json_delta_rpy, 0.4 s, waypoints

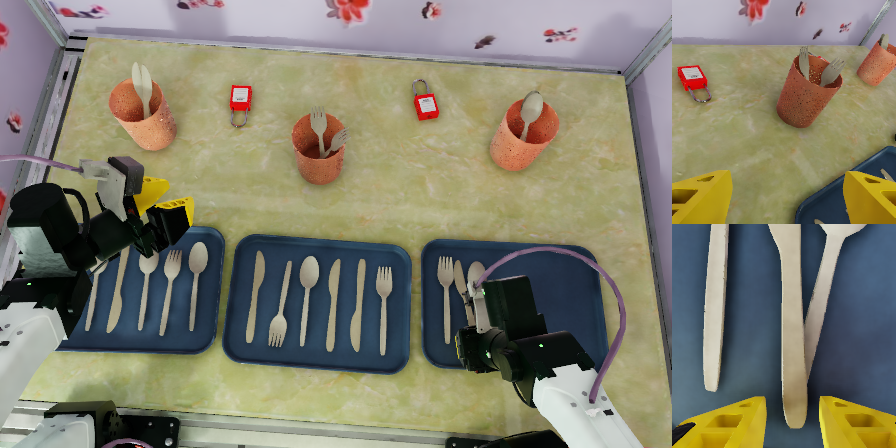R 182 -257 23, 21 5 -98, 20 -98 -1, 28. L 341 225 175, 71 -62 -34, -53 -79 32, 57. Camera 57 -23 879, 34 1 -94, 7 -100 1

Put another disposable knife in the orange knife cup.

{"right": {"position": {"x": 1.4, "y": 0.0, "z": -5.9}, "rotation": {"roll": -0.1, "pitch": -0.4, "yaw": 0.7}, "grip": 0.31}, "left": {"position": {"x": 0.3, "y": -0.1, "z": -0.4}, "rotation": {"roll": 0.1, "pitch": 0.0, "yaw": 0.1}}}
